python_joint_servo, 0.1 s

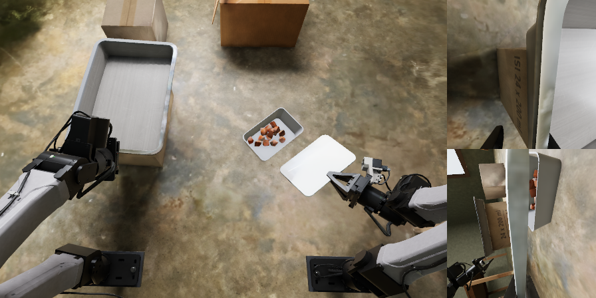R joints -39 114 24 3 -72 6, 252 -299 144, 61 73 -31, -24 -20 -95, 6. L joints -10 72 38 -31 -12 -96, 279 304 221, 44 15 -88, 90 -6 44, 34. Camera 54 0 879, 35 1 -94, 2 -100 -1
right.servo_j([-0.676, 1.986, 0.412, 0.053, -1.249, 0.097])
right.gripper.move(0.006)
left.servo_j([-0.182, 1.249, 0.669, -0.546, -0.218, -1.676])
left.gripper.move(0.034)

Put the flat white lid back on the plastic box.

right.gripper.move(0.000)
left.servo_j([-0.233, 1.121, 0.794, -0.848, -0.251, -1.734])
left.gripper.move(0.035)
